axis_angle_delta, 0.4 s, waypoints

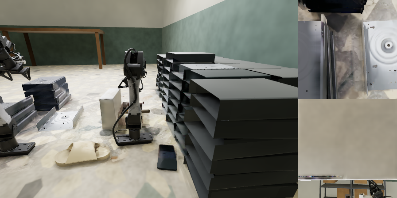R 310 -232 236, 14 83 -54, -99 17 1, 4. L 271 347 320, 47 -1 -88, -3 -100 0, 92. Camera -682 -289 514, 92 -14 -36, -15 -99 0

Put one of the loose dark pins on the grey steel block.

right position: 0.9 5.7 0.4; rotation: 0.97 -0.07 0.24 9.5; gripper: 0.2
left position: 0.0 0.0 0.0
